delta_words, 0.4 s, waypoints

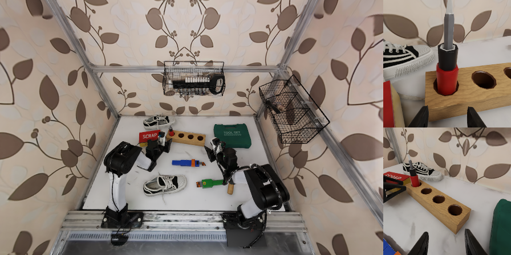R 94 774 493, -52 20 83, 85 0 53, 43. L -170 845 593, 38 24 90, 92 -1 -38, 43. Camera 912, -1 77 63, 100 1 0

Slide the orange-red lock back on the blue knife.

R right 0 tipaway 0 close 1 L right 2 up 17 near 16 tipaway 2 cw 3 open 20
